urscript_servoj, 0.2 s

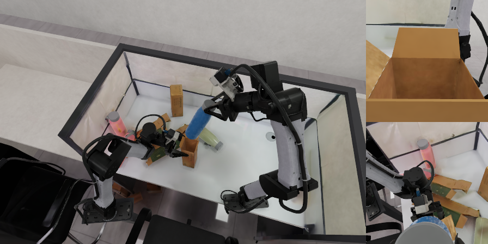R joints 15 86 130 -91 -41 -19, 238 -134 459, 33 77 -54, 83 -52 -23, 43. L joints -37 116 48 69 76 -3, 219 -62 167, -39 -92 1, -92 39 2, 61. Camera -118 -24 982, 50 -3 -86, -7 -100 -1
servoj([0.2537, 1.5057, 2.2714, -1.5856, -0.7132, -0.3363]) # right
rq_move(134) # right
servoj([-0.6518, 2.0194, 0.8326, 1.2130, 1.3234, -0.0519]) # left
rq_move(86) # left

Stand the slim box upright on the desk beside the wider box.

servoj([0.2914, 1.4651, 2.1435, -1.5567, -0.7835, -0.4211]) # right
rq_move(163) # right
servoj([-0.6441, 2.0149, 0.8189, 1.2128, 1.3357, -0.0437]) # left
rq_move(115) # left
